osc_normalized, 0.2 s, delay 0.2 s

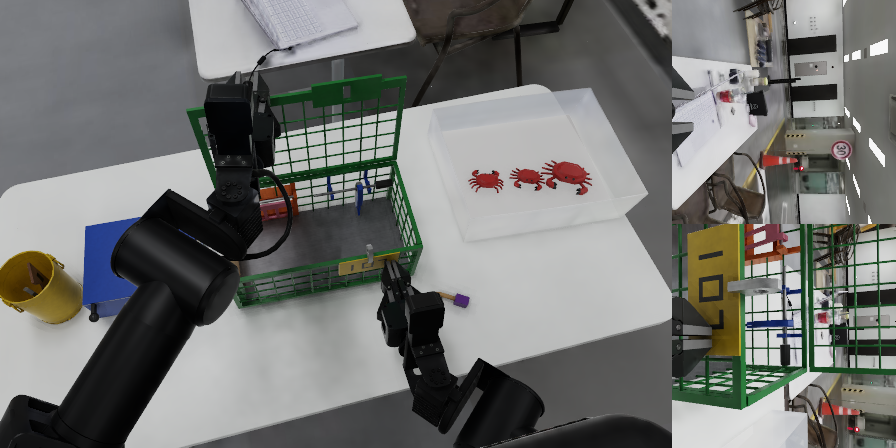R 440 -106 93, 97 -5 -26, -5 -100 0, 3. L 659 60 345, 98 -21 -5, -21 -98 -6, 18. Camera 153 62 863, 46 -11 -88, -24 -97 0

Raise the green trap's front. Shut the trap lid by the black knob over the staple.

[-0.002, 0.001, -0.002, 0.000, 0.000, 0.000, 0.94, -0.250, 0.011, -0.050, -0.001, 0.065, -0.006, 1.00]
